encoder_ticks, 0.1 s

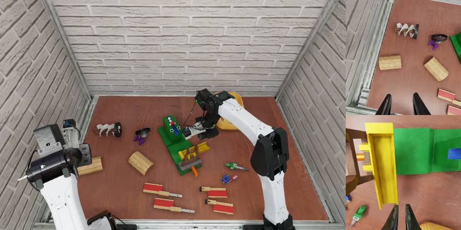R joints 30 124 116 -78 -10 -83, 367 -60 138, -3 20 -98, 92 38 6, 13. L joints 29 52 71 -71 11 14, 208 380 283, 60 12 -79, 20 -98 0, 28. Camera -131 70 901, 63 0 -77, 0 -100 0
2390,3454,3373,1166,1930,1107,13,2378,2644,2851,1239,2172,2207,28

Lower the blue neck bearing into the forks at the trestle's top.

2354,3392,3320,1118,1939,1143,17,2378,2644,2851,1239,2172,2207,28
